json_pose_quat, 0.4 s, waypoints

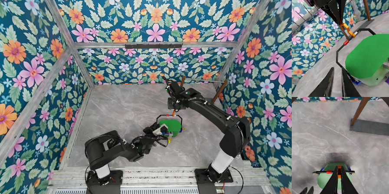R 370 -113 197, 47 -2 -88, -4 -100 0, 8. L 271 1 134, 89 -42 -15, -42 -67 -61, 18. Camera -114 71 888, 63 0 -78, -2 -100 -1
{"right": {"position": [0.370, -0.113, 0.197], "rotation": [0.007, 0.970, -0.020, 0.241], "gripper": 0.008}, "left": {"position": [0.271, 0.001, 0.134], "rotation": [0.072, -0.647, 0.397, -0.647], "gripper": 0.018}}

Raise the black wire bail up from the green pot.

{"right": {"position": [0.370, -0.095, 0.200], "rotation": [0.005, 0.970, -0.017, 0.242], "gripper": 0.000}, "left": {"position": [0.264, 0.009, 0.133], "rotation": [0.085, -0.653, 0.390, -0.644]}}
